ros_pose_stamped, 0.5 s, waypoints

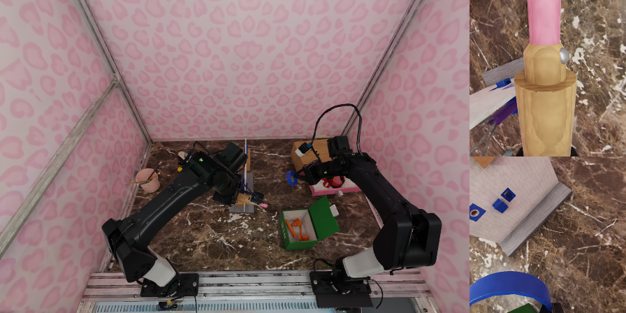R 337 -185 203, 30 63 -71, 67 -68 -32, 3. L 226 65 255, 20 -27 -94, -88 38 -30, 27. Camera -114 59 873, 64 1 -77, -1 -100 -2
right_pose: {position: {x: 0.3375, y: -0.1851, z: 0.2033}, orientation: {x: -0.876, y: -0.298, z: -0.265, w: 0.271}}
right_gripper: {position: 0.0030}
left_pose: {position: {x: 0.2263, y: 0.0647, z: 0.2548}, orientation: {x: -0.531, y: 0.830, z: -0.170, w: 0.013}}
left_gripper: {position: 0.0272}

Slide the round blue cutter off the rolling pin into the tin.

right_pose: {position: {x: 0.3629, y: -0.2577, z: 0.1889}, orientation: {x: -0.907, y: -0.349, z: -0.175, w: 0.159}}
right_gripper: {position: 0.0000}
left_pose: {position: {x: 0.2265, y: 0.0647, z: 0.2547}, orientation: {x: -0.531, y: 0.830, z: -0.170, w: 0.014}}
left_gripper: {position: 0.0168}
